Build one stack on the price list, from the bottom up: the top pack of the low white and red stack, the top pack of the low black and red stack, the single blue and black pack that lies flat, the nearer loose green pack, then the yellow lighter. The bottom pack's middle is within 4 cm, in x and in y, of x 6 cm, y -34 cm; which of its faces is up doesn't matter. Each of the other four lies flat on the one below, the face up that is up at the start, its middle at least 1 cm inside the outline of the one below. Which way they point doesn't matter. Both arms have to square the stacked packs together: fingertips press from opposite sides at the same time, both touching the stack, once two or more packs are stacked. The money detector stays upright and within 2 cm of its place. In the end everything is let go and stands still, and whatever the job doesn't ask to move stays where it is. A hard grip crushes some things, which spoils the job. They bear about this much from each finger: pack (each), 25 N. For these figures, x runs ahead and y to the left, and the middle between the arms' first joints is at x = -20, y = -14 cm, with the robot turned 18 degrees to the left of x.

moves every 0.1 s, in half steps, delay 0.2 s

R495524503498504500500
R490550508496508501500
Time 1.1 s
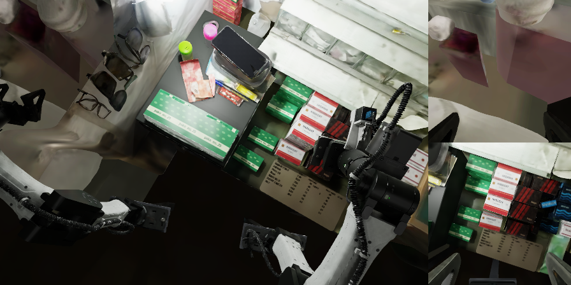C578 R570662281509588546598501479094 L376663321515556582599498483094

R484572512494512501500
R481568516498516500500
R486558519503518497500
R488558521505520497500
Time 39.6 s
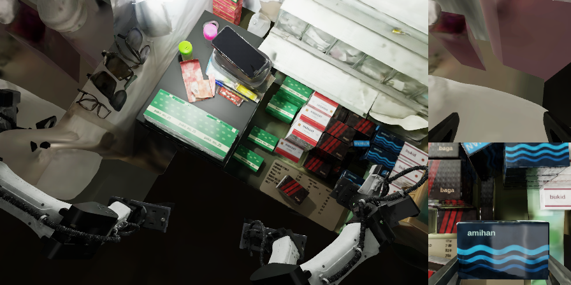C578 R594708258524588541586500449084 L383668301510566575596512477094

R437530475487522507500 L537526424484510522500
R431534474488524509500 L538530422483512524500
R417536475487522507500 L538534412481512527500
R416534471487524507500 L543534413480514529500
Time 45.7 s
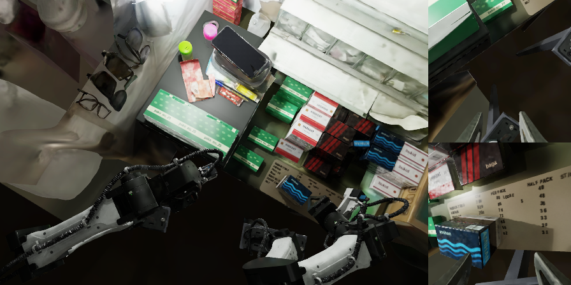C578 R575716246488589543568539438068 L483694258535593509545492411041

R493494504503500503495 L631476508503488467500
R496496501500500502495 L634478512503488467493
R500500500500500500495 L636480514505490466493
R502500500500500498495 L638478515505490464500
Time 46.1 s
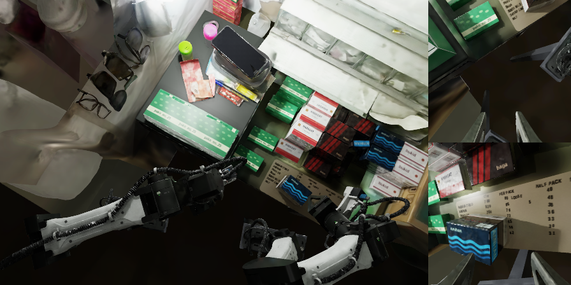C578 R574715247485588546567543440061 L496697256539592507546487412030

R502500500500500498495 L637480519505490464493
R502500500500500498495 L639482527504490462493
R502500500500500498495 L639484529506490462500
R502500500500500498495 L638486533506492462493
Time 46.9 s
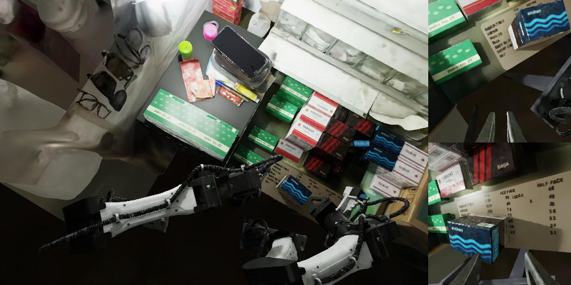C578 R574714247485588546567543440046 L524709261548588507549481415012

R502502500500500500495 L624488553502494461500
R502502500500500500495 L605478543503494465500
R502502500500500500495 L599474534501496465493
R502502500500500500495 L592470529499498467493
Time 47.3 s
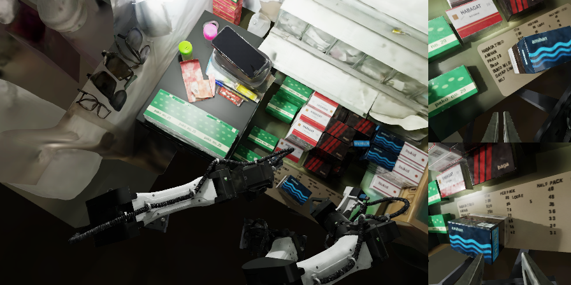C578 R574714247486588546568543440040 L533715266552585508550478416007

R502502500500500500495 L588474530499498467500
R502502500500500500495 L582476529500498471500
R502502500500500500495 L575474525500498473500
R502502500500500500495 L573472523500498473500
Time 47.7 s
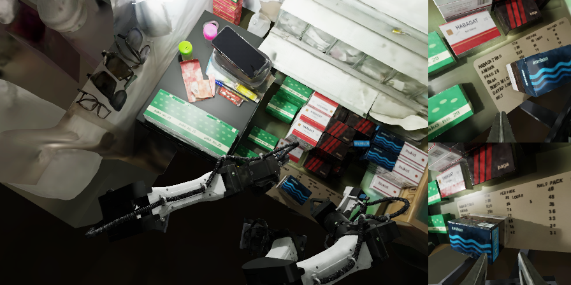C578 R574714247486588546568543440033 L539717268556583507549474417000

R502502500500500500495 L568470522500498473500
R502502500500502500495 L564472523501498475500
R502502500500502500495 L564472523501498475500
R502502500500502500495 L564472521501498475500
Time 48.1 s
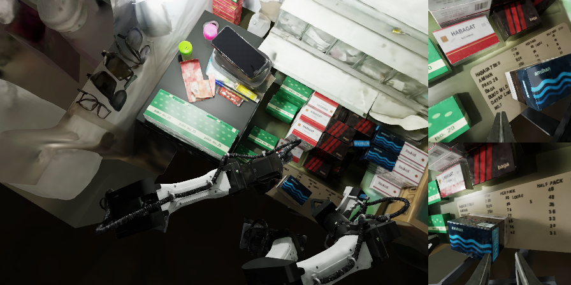C578 R574714247486588546568542440026 L543719269558581505548471417000

R500502500500500500495 L560468520501498477500
R500502500498500500495 L555466519502498479500
R500502500498500500495 L551464518504498479500
R500502500498500500495 L547466517504498479500
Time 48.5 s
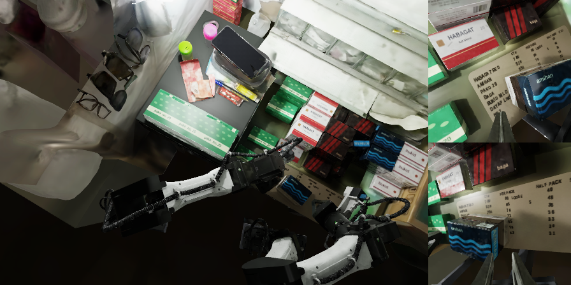C578 R574714247486588546568542440019 L545720270559581505548470417000

R500500500498500500495 L545468517502498481500
R498500500498500502495 L544470515502498481500
R500500498498502500495 L540472514502498483500
R500500498500502500495 L529478510503498485500
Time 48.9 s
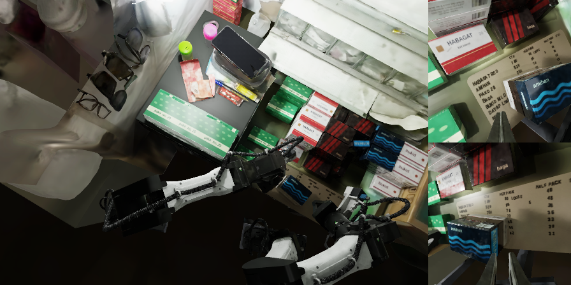C578 R574714247486588546568542440012 L547718271561579505547469418000

R500500498500502500495 L517486504502500491500
R500500500500500500495 L509492502
L504498501
hold
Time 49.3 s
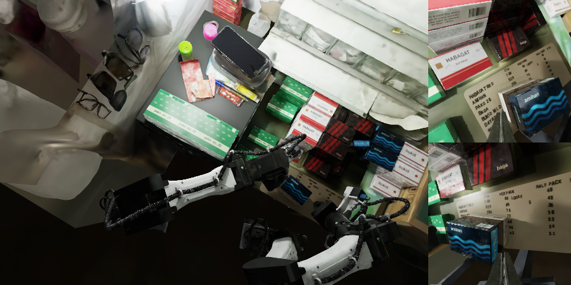C578 R574714247486588546568542440000 L550716272566575506546467417000

hold
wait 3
R496518501 L498522492497502507500
R495536503 L497544484497504513500
R491556504498502500500 L497560476494504518500
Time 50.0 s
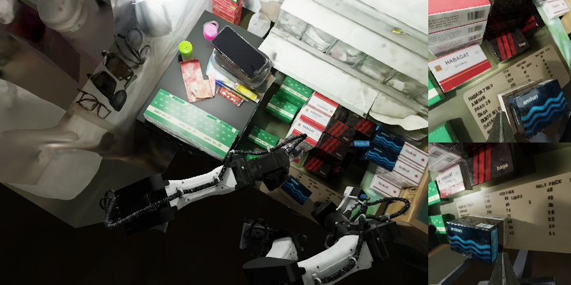C578 R574715247486588546568542440000 L551716272566575506546467417000

R489560504 L494562471494506518500
R493554506 L494550471495506515500
R500536502 L494530473496506511500
R495530505 L497516466498508509500
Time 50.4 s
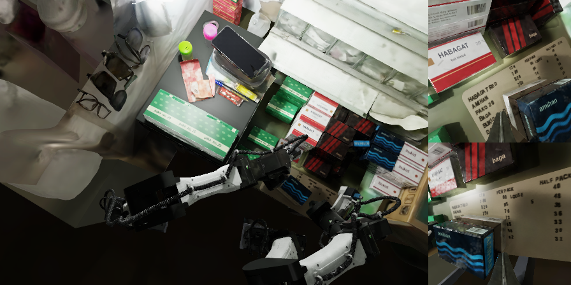C578 R573722248486588546567543440000 L551724271561579504547468418000

R491524508 L498510464497508507500
R485526507 L497510460497508507500
R489520504 L493512467498508509500
R488514503 L491514469498506509500
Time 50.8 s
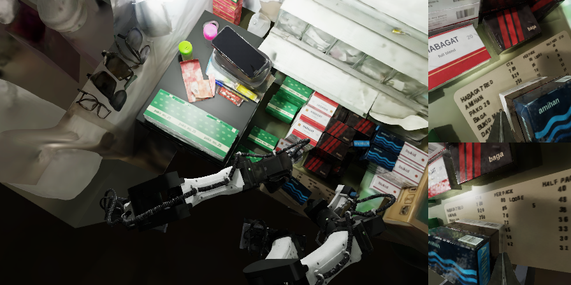C578 R572725249486588546568542440000 L552725268561579502545468417000

R489510504 L491514469498506509500
R485508505 L492514465498508509500
R485510505 L492514463498508509500
R486510501 L491514469498506509500
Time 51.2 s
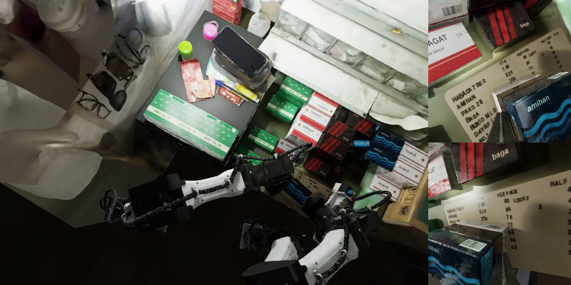C578 R571725251486588546568542440000 L553725266561579501544468416000

R488508501 L492514471498506509500
R488508501 L492514471497506507500
R486508501 L492514471497506507500
R486508501 L492512471497506507500
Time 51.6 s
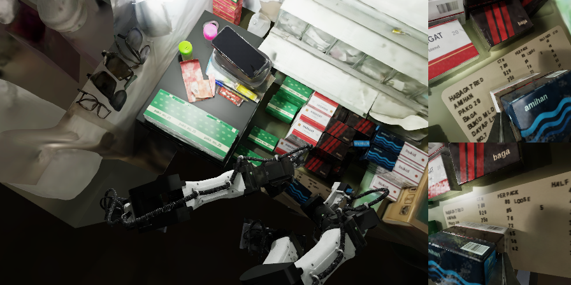C578 R571726251488588545568540439000 L553725266561580501544468416000

R486508501 L492512471497506507500
R488504501 L492512473497506507500
R488502503 L493510477497506505500
R490500502503500505500 L496506480497504503500
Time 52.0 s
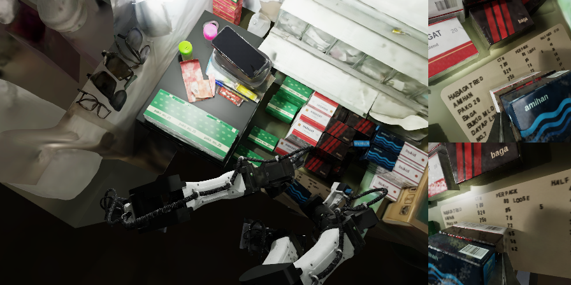C578 R570727250488589544568540438000 L552726265559581501544469416000

R491498504505500505500 L499504486
R491498504505500505500 L502502489
R493498504505500505500 L504500491
R493498504505500505500 L504500491
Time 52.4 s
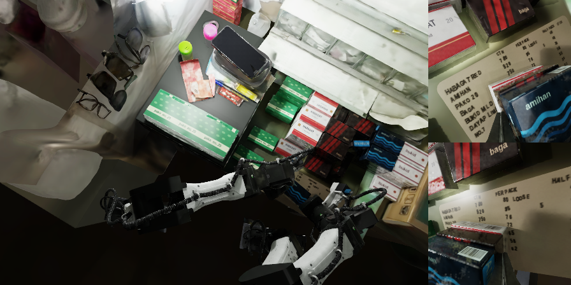C578 R570727250489589544568539438000 L551727264557582501544470416000

R493496504 L504500491
R493496504 L504500491
R493496504 L504498491
R493498504 L503498493
R493498504 L503498493
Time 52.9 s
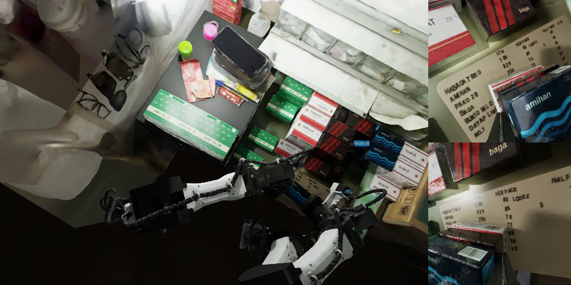C578 R570727250488589545567540438000 L551727264557582501545470416000

R493498504 L503498493
R493498504 L503498493
R493498504 L503498493
R492498502 L505498493
R494498501 L505496495
R494498501 L505496495
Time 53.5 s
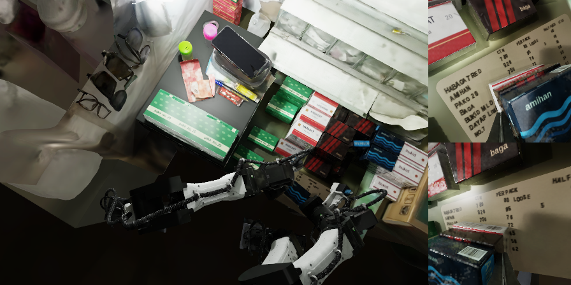C578 R570727250488588545567541438000 L551727264557582501545470416000

R494500501 L507496494
R494500501 L507494494
R494500501 L507494494
R501500496 L502494510499500496500
R506500490 L501494522499496496500
R506500489 L500494527
R504500489 L498494537502492498500
R502500491494494499500 L496496546503490497500
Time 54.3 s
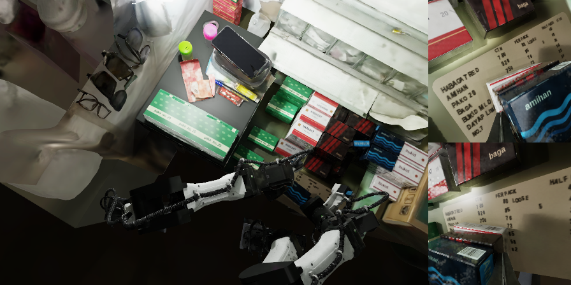C578 R571727250488587548565543438000 L551727262557582498543468416000

R502500491494496499500 L493496555506488499500
R504500489492496500500 L492496559506486499500
R506500489492496500500 L491498563508484500500
R507500486491498498500 L490498568508482500500
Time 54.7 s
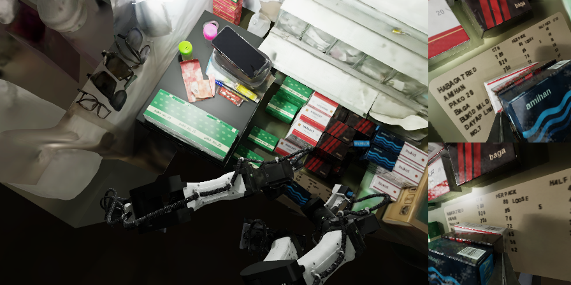C578 R571727250487586549566545439000 L551727263558581496543465416000

R509500486491498498500 L488498566510482500500
R511500485491498496500 L489500564511484502500
R514502487490498494500 L486502560511484502500
R515502486489498494500 L486502558509484504500
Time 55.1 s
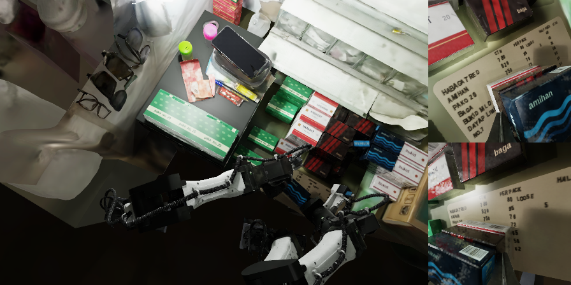C578 R569726250484585550565547440000 L551726264559580496543464417000

R516502488490498492500 L484504559509484504500
R516500488490500492500 L484504559509484504500
R516502488490500492500 L485504552510486506500
R516502490492500491500 L485504544510486506500
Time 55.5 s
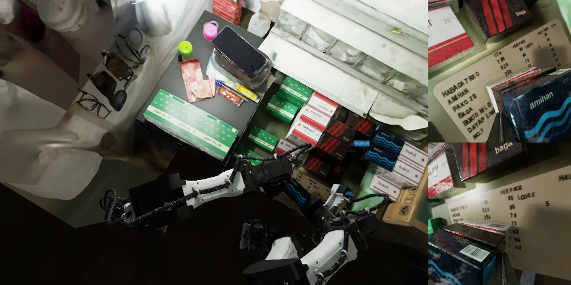C578 R569726250483586549565547441000 L552726265560580496543464417000

R514504491494500491500 L486506532510490506500
R511504494494500493500 L488506521510492506500
R509502496 L491506514508494507500
R508502498 L492504510505496505500
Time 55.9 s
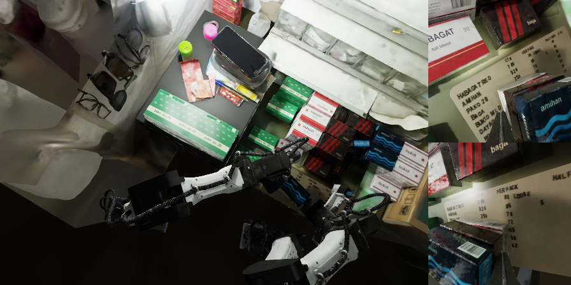C578 R570726249485587546567544439000 L551726269560580500546465418000

R507500503 L493504506
R507498503 L494504501
R505498505 L494502499
R505498505 L495502497
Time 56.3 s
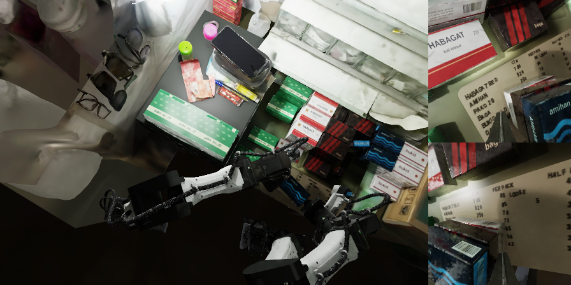C578 R571727248485588545567542439000 L550726271559581503548468418000

R505498503 L497502497
R505498503
R503498503
hold
